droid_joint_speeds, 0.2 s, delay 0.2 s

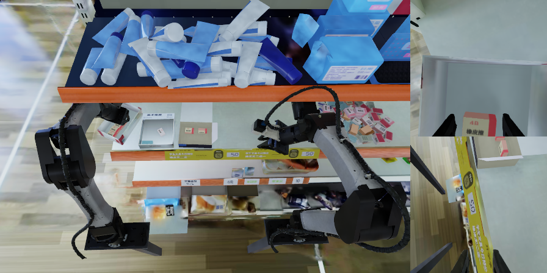R joints 5 77 62 -57 -35 -70, 267 -189 109, 19 60 -78, 98 -20 9, 27. L joints 7 109 81 -41 9 27, 436 336 29, 37 -12 -92, -36 -93 -3, 49. Camera -111 25 824, 49 -3 -87, -3 -100 1

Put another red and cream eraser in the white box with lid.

[0.00, 0.00, 0.00, 0.00, 0.00, 0.00, 0.71, 0.00, -0.01, -0.02, 0.00, 0.00, 0.00, 0.47]
